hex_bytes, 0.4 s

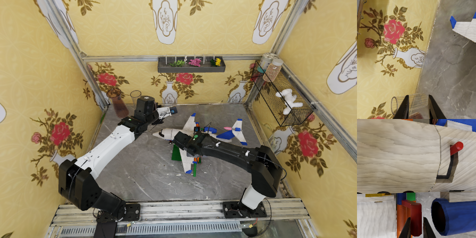R 110 711 375, 25 85 46, 97 -21 -14, 16. L -88 553 526, 34 47 81, 25 79 -56, 24. Camera 849, 0 77 64, 100 0 0

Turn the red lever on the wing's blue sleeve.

80E78C7F08187F47FAD5C800800800800800800BC6
